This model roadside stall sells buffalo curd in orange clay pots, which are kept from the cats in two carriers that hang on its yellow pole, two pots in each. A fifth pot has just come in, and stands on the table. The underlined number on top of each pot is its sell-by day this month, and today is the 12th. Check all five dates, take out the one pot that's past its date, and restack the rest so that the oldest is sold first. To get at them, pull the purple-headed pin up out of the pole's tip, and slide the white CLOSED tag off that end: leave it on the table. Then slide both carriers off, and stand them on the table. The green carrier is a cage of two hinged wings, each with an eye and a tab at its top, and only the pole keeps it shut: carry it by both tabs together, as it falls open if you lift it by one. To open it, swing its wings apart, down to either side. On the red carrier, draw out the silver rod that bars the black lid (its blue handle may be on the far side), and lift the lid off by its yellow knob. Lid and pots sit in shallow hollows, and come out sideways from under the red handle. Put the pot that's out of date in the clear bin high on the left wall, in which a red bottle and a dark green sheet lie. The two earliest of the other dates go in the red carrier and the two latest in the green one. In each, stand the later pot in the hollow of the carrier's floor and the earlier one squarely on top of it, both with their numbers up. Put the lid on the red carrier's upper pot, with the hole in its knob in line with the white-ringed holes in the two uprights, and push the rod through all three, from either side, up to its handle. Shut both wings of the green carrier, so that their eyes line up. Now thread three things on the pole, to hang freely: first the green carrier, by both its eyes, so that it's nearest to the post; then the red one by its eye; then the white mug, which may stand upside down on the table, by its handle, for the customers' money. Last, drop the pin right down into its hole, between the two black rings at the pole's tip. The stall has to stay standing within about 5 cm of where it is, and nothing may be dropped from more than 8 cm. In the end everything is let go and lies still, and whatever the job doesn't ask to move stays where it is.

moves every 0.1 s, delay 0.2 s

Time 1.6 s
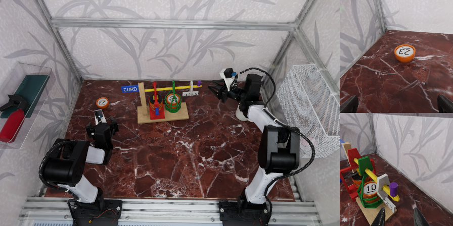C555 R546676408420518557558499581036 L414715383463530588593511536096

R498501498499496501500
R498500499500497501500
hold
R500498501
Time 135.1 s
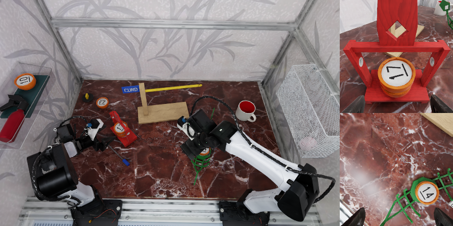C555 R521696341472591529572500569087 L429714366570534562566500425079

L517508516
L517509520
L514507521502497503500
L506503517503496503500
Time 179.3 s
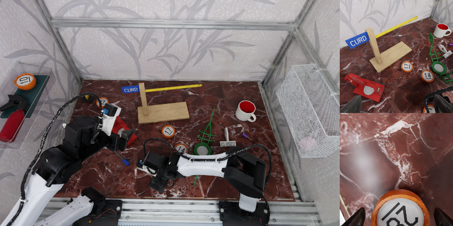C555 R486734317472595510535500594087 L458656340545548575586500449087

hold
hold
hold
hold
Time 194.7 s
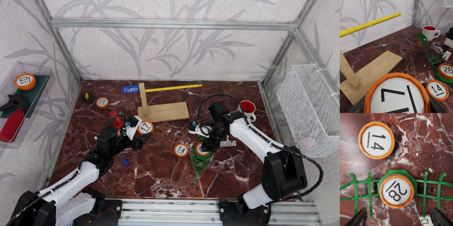C555 R540715352472596510533500595082 L471689356567528569572502430068

L466498470493508503490
L470512475495509502490
L474517480497510501490
L477522483500510501490
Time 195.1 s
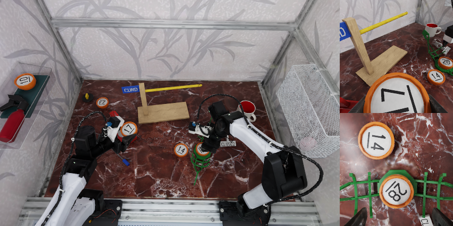C555 R540715352472596510533500595082 L455685351564533569573501432068

L487520485501510500490
L488522486501510499490
L486521488503510499490
L478524491503508499490
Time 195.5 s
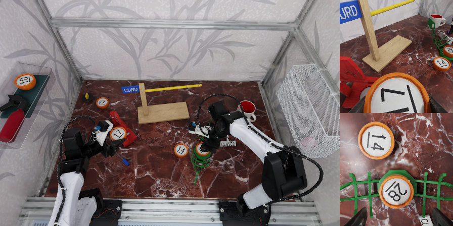C555 R540715352472596510533500595082 L446693350565536567572500430068

L486519490503508499490
L488518491504509499490
L487519492505509499490
L480521495506507499490
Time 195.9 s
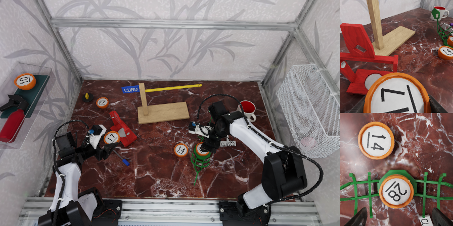C555 R540715352472596510533500595082 L437703350566538565571497430068

L486512496506507499490
L490507507508506499490
L493502516511506500490
L492505521509505499490
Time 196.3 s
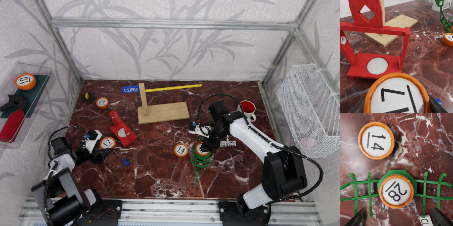C555 R540715352472596510533500595082 L430714350567540562570495428068

L492504521508504499490
L495495516509503499490
L498492515508503499490
L501492514506503498490
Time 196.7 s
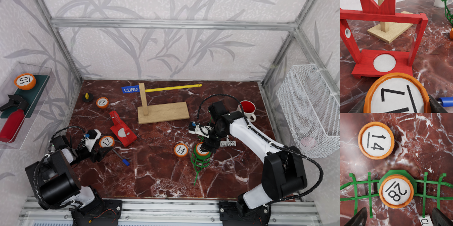C555 R540715352472596510533500595082 L426720356567539563569498428068

L503494514504503496490
L503494513503502496490
L502494511503502496490
L502493510503501496490
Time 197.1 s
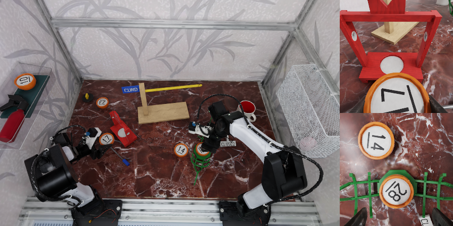C555 R540715352472596510533500595082 L426721360568538563568501427068

L501494510502501496490
L502494509502502496490
L502495507501502496490
L503493504501502496490
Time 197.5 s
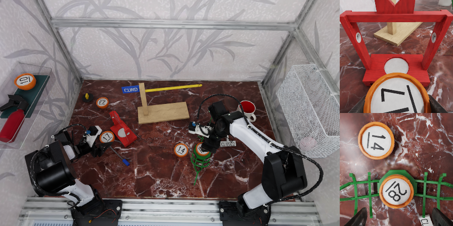C555 R540715352472596510533500595082 L425722363567537564568502427068

L504492502501502497490
L504492501501502497490
L504492500501502497490
L503492500501502496490
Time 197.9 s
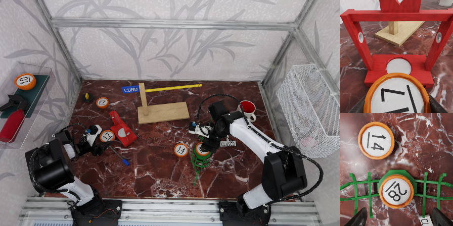C555 R540715352472596510533500595082 L425722364568537564568502427068

L503493500501502497490
L504494499500502497490
L504496498500501497490
L503497498
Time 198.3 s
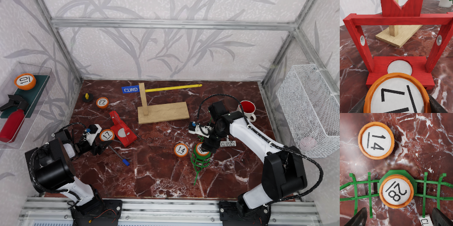C555 R540715352472596510533500595082 L425721364568536564568502426068

L502498498
L501499499
hold
hold
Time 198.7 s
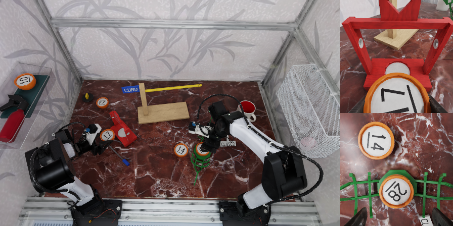C555 R540715352472596510533500595082 L426720364570534563567500426068

hold
hold
hold
hold
